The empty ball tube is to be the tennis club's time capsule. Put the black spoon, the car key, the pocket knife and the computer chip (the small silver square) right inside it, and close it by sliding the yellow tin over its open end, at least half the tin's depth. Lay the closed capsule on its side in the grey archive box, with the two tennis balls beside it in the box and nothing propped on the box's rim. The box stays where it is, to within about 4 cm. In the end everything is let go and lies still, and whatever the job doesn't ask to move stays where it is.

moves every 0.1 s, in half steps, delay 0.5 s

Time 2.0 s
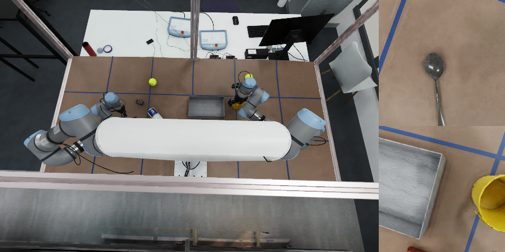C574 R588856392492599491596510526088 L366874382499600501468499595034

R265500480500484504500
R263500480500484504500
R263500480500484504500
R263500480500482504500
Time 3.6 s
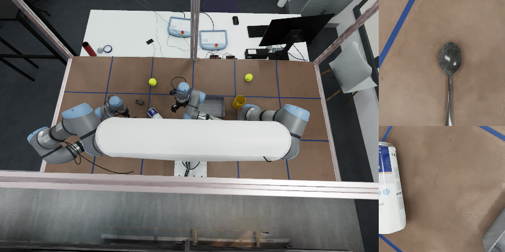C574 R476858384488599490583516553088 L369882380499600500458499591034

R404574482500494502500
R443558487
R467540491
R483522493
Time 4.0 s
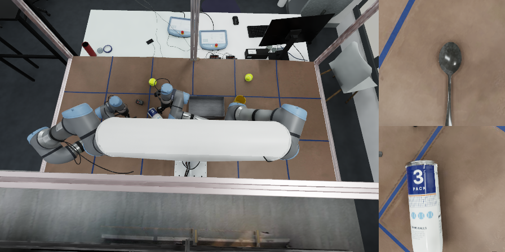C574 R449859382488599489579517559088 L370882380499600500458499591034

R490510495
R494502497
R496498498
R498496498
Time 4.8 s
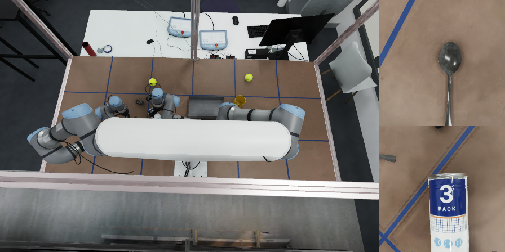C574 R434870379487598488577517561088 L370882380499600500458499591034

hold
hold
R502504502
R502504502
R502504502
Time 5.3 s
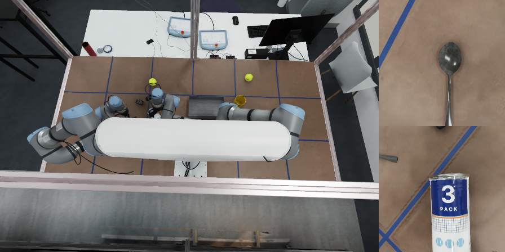C574 R434869379487598488577518561088 L369882380499600500458499591034

R496526504 L492516497
R489546507500498500500 L483532493
R483568508 L473554486500502500500
R473580508502496502500 L464570483
R474584502 L469572485
R476584498 L475568486
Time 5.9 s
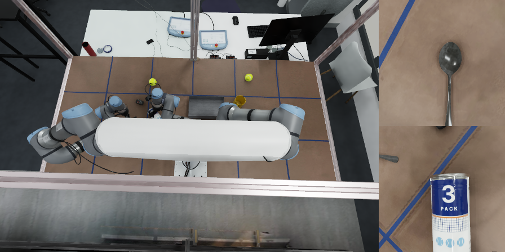C574 R434869379487598488577517561088 L370882380499600500458499591034

R479580494 L483550491
R481578492 L490534495
R483570489 L496520496
R485564489 L500510498
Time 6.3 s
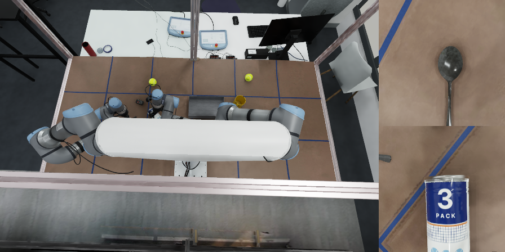C574 R433877380487598488577517562088 L367887379499600500459499591034

R487544491 L500506500
R490528495
R492512497500500502493
R494502497500500502493
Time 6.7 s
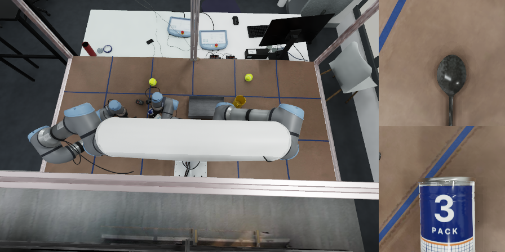C574 R431887380487599489576517563088 L364894378499600500459499591034

R494494499500500502460
R494490499500500500460
R496490498500500500460
R498494498500500500460
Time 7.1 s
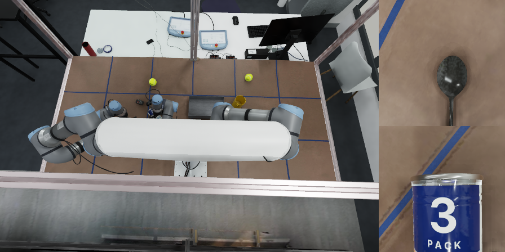C574 R430894379487599489576517563088 L364895378499600500459499591034

R498494498500500500460
R498496498500500500460
R500498498500500500460
hold
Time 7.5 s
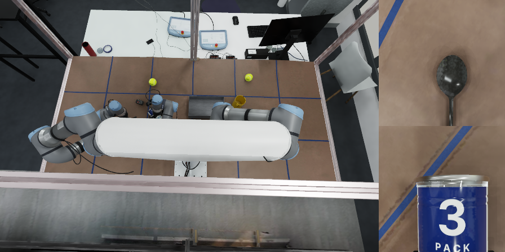C574 R429894379486598489576517563077 L364895378499600500459499591034

hold
hold
hold
hold
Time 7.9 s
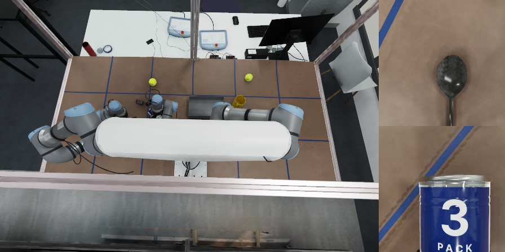C574 R429893379486598489576517563073 L364895378499600500459499591034

L500500500
L500502500
L500504500
L500506500
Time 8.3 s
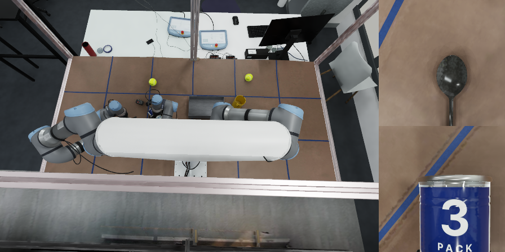C574 R429893379486598489576517563073 L364895378499600500459499591034

L500508500
L500510500
L502510500
L502508500
L502506500
L500506500
L500506500
L500504500
L500504500
hold
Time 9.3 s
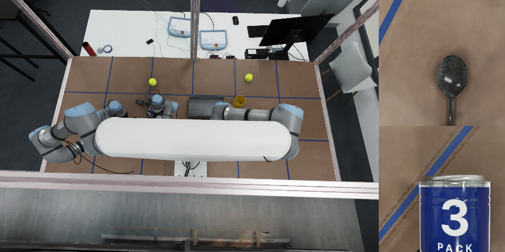C574 R429893379486598489576517563073 L364896378499600500459499591034

L500502500
hold
L500502500
hold
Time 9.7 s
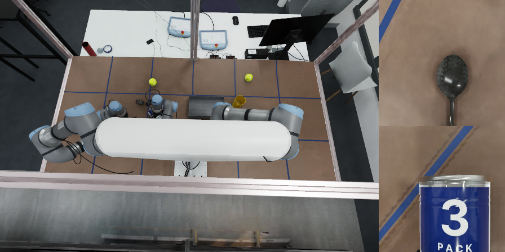C574 R429893379486598489576517563073 L364896378499600500459499591034

hold
L500502500
hold
L500502500
L500502500
L500502500
L500502500
L500504500
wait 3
L500502500
hold
hold
L500502500
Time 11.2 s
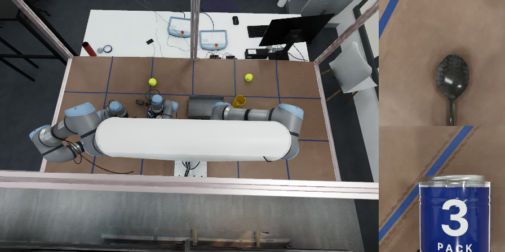C574 R429893379486598489576517563073 L364897378499600500459499591034

hold
L500502500
L500500500
hold
L500498500
L500496500
L498494498
L498492498
L500492498
L498494498
L498496500
L498496500
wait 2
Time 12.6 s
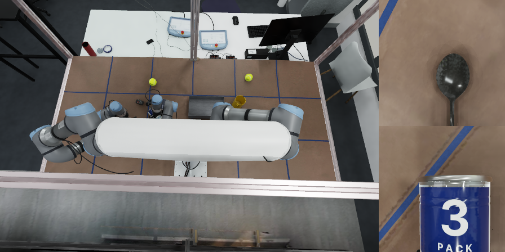C574 R429893379486598489576517563073 L364898378499600500459499591034

hold
hold
hold
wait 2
L500504500
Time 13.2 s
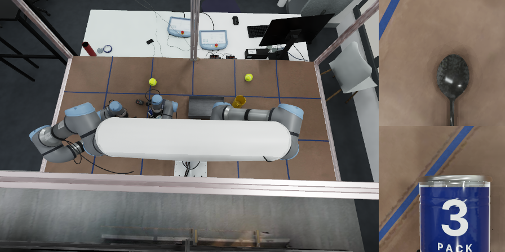C574 R429893379486598489576517563073 L364897378499600500459499591034

L500508500
L500508500
L500508500
L502506500500500500466
L502504500500500500466
L502504500500500500466
hold
L502502500500500500478
L498496500500500500492
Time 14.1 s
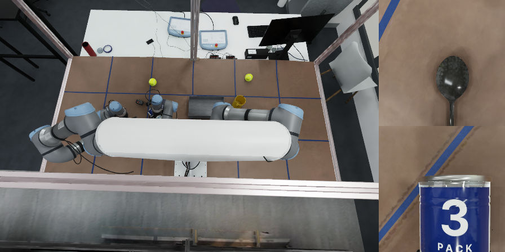C574 R429893379486598489576517563073 L364897377499600500459499591034

L498496500500500500494
L498496500500500500494
L498496500500500500494
L498496500
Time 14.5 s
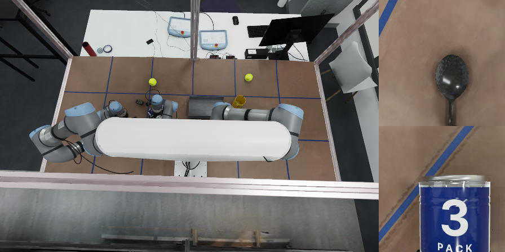C574 R429893379486598489576517563073 L364898378499600501459499591007

L498496500
L498496500
hold
hold
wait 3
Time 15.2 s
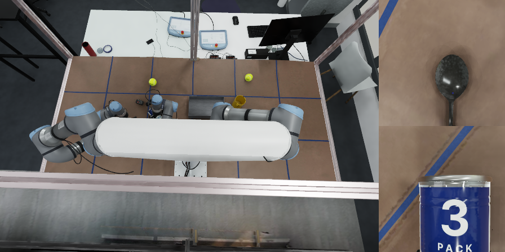C574 R429893379486598489576517563073 L364897378499600501459499591006

L502474500
L502448500
L507406509498510502494
L512370519496518504494
R500474500 L528348548491544509494
R500448500 L542336573485568513494
R505406508504496502490 L559336599480592520494
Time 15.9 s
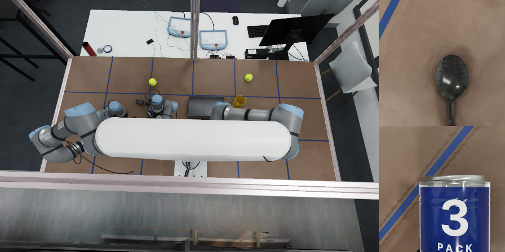C574 R429893379486598489576517563073 L364896378499600500459499591006

R511374513510492505490 L570336616476608522494
R523348538533480515490 L579334626472620523494
R533334561554468525490 L583332627468628523494
R548340588581456537490 L589326623462632519494
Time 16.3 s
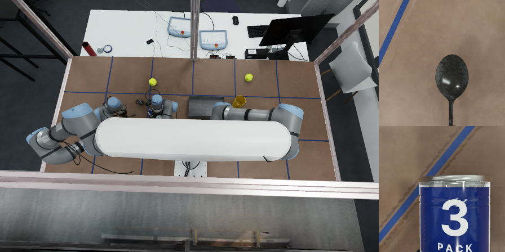C574 R429892379486598489576518563073 L365883380497600499466500594006

R557346607600446546490 L592318616455636518494
R567352623617446548490 L599310606447638515494
R569354629627450549490 L603302596439640513494
R576350636635460547490 L607294579431642510494
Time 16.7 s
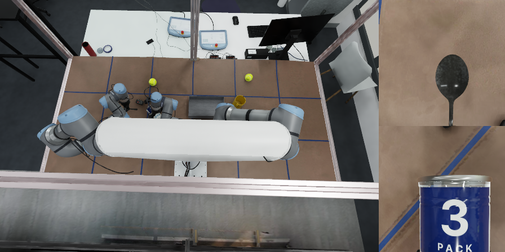C574 R429878381484598494573516566073 L373864394486599493507508599006

R580346640640472544490 L612286567424644507494
R585340645642490540490 L614282544416644501494
R589338649642504538490 L617278526409642498494
R588348639629518535490 L616278500401640490494
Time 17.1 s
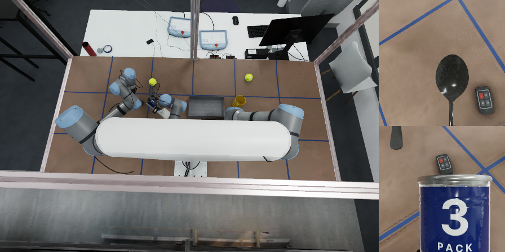C574 R434860394465590525556499583073 L384845407474596488555525580006

R587364629615528532490 L617278478394636487494
R575392602591528526490 L614280454388632482494
R561414579570526520490 L613282436384628478494
R545444554545518514490 L617314434385620476494
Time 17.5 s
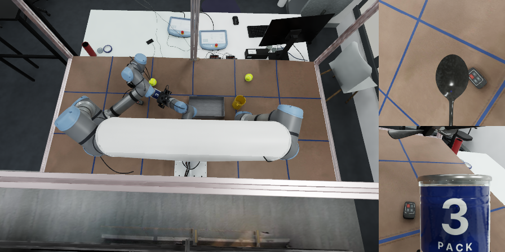C574 R442842411443554562548460578073 L395823415462590480585543532006

R529466534527512508490 L619348438389610475494
R516482519514506505490 L607412457414584481494
R509492509506504501490 L590470478441558487494
R504496504 L562498493465532493494
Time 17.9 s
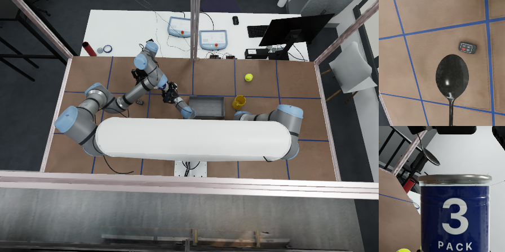C574 R451825427445510583560436548073 L407800415452582470587540470006

L538510499482516496494
L522510500492508499494
L512506501
L508504501
